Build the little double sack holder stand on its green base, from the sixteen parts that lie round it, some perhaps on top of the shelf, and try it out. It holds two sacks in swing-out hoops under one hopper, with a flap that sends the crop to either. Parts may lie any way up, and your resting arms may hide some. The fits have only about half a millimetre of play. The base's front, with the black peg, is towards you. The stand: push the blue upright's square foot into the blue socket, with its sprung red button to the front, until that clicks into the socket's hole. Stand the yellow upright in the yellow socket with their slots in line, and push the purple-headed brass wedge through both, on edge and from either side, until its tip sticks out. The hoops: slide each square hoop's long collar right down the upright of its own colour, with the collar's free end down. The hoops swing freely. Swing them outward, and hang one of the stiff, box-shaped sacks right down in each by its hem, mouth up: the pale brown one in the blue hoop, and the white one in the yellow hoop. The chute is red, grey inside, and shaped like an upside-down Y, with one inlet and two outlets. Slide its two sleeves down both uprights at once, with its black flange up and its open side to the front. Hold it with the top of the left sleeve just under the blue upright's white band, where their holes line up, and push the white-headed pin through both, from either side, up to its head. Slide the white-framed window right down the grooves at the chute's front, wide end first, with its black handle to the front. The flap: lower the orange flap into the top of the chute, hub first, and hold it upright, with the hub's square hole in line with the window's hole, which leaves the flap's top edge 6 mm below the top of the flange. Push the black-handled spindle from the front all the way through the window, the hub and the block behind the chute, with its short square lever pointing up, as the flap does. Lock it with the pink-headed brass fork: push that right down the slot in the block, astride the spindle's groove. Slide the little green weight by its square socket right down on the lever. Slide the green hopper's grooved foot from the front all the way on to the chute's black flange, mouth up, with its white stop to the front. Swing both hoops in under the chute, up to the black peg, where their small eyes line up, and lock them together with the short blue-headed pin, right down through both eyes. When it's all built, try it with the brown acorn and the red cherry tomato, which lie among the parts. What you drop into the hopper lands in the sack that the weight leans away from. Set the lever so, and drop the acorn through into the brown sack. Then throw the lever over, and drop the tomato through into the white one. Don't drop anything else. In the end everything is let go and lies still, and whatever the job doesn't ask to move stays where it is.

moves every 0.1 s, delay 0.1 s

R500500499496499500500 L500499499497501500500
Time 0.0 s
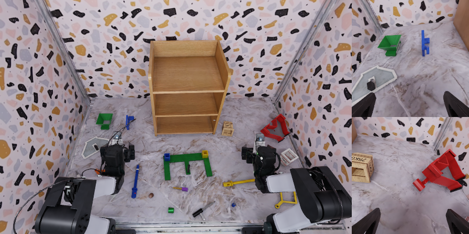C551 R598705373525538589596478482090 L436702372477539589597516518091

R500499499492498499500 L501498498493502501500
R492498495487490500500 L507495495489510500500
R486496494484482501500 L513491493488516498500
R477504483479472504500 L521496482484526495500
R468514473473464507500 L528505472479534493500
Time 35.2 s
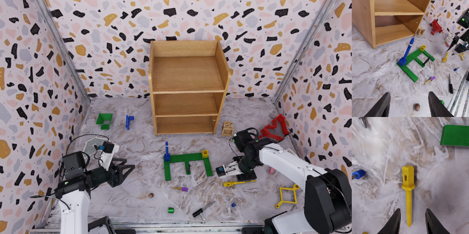C551 R569711334493600499485500599033 L459678336571539559571465438050

R506506493497498497500
R507506493497499497500
R507506493497499497500
R506506493497499497500
R504504495498499498500
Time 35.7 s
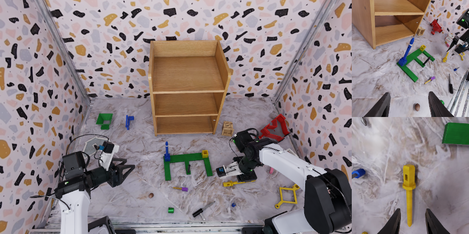C551 R569712334494600499485500599033 L459678336571539559571465438050

R503503496
R502502497
R501501498
hold
hold
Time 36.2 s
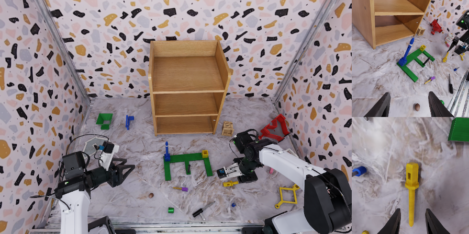C551 R570713333495600498484501599033 L459678336571539559571465438050

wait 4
R497506502
R495512504502499500500
R495519505
R496522507504500501500
R495522510506500502500
R494521511507500502500
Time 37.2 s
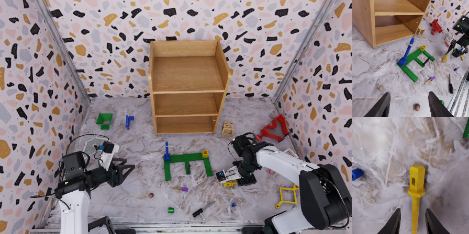C551 R571719332496600495484504599033 L459678336571539559571465438050

R495515509505500501500
R496509505503500501500
R496504505
R496502504
R496501504
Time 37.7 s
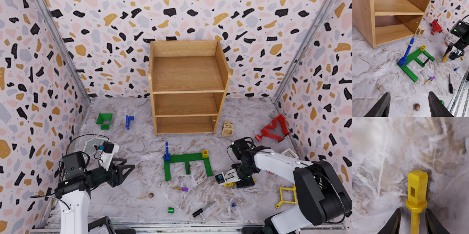C551 R571724332496600497484502599033 L459678336571539559571465438050

R496500503
R497500503
R497500502
R498500502
R498500501
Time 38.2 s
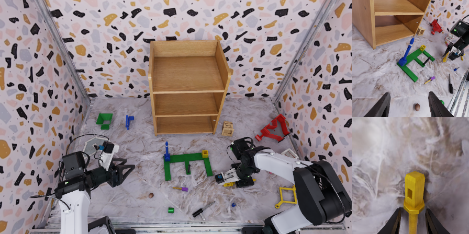C551 R570724333496600498483501599033 L459678336571539559571465438050

hold
hold
R500500500500500500467
R500500500500500500467
R500500500500500500485
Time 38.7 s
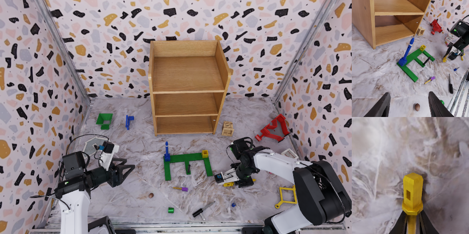C551 R570724333495600499483500599013 L459678336571539559571465438050

R500500500500500500489
R500500500500500500489
R500500500500500500489
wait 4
R500492500 L500508502496501504484
R500484500500499500490 L501516503492502509484
R498477498499500501490 L508523503489507517491
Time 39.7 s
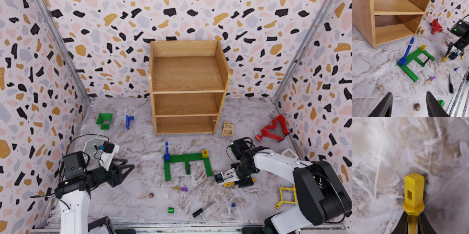C551 R570724333496600498483501599011 L459678335571541558570466438040

R495470498499501503490 L512526504487511524500
R492470500497509502490 L516527503488516531500
R489473499493516501490 L517529502490518536500
R482476502490527500490 L518528500493521540500
R476478504488535500490 L518528499496522541500
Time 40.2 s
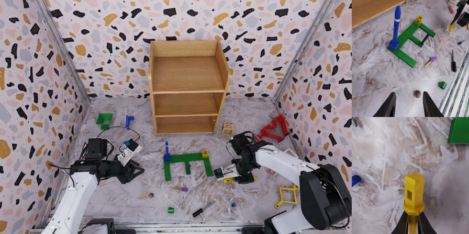C551 R568715334495600497492503600011 L470689335566568532562474426035

R470481505486542498490 L517522500502523542500
R467482506486547497490 L517520500505524541500
R465484505485549495490 L518516499508524540500
R465485504485551493490 L519512500511524539500
R464486502485551491490 L521508499515525538500
